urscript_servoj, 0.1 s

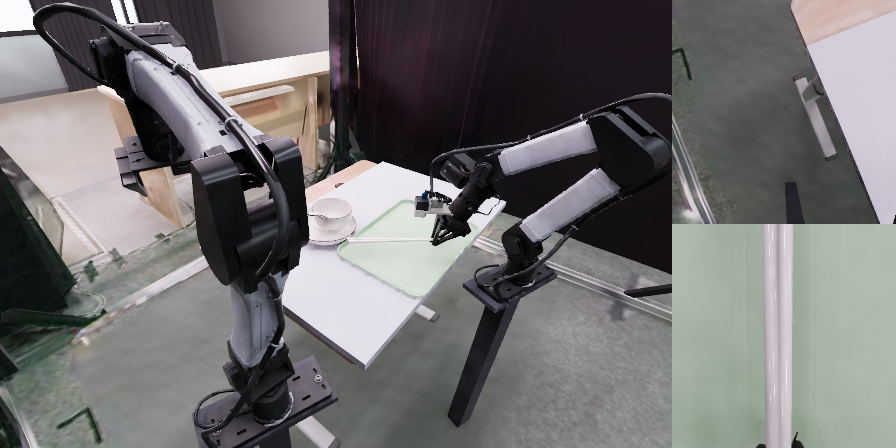R joints 7 62 25 -36 -21 -47, 187 -223 63, 24 40 -89, 85 -52 -1, 9. L joints 12 77 99 -84 8 12, 278 346 337, 47 -3 -88, -3 -100 1, 92. Camera -321 368 614, 72 -41 -56, -49 -87 0
servoj([0.1300, 1.0792, 0.4373, -0.6214, -0.3680, -0.8186]) # right
rq_move(231) # right
servoj([0.2025, 1.3518, 1.7212, -1.4696, 0.1314, 0.2058]) # left
rq_move(0) # left

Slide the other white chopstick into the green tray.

servoj([0.0330, 1.1144, 0.4347, -0.6419, -0.4313, -0.9970]) # right
rq_move(255) # right
